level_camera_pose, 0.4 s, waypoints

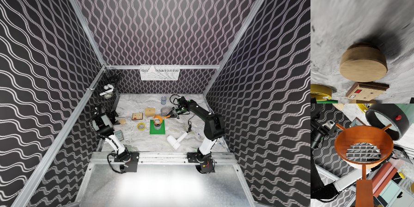R 99 691 408, -89 39 -23, 44 62 -65, 16. L -373 803 442, 38 91 17, -41 0 91, 92. Camera 887, -1 78 63, 100 1 0
R525673352411539477544562435016 L407701361538591517459500591092

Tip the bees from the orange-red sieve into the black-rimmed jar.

R525668351411541478545563437009 L407701361538591517459500591093
